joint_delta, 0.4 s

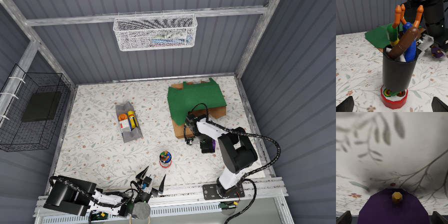R joints 23 100 57 -64 25 -56, 233 -287 34, -7 -49 -87, 99 -14 -1, 88. L joints -105 88 16 49 -74 -24, 91 19 109, 86 -49 -11, -49 -87 0, 88. Camera -87 -37 962, 51 -2 -86, -7 -100 -1

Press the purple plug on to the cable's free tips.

R500501501499502501460 L500508504501506500501
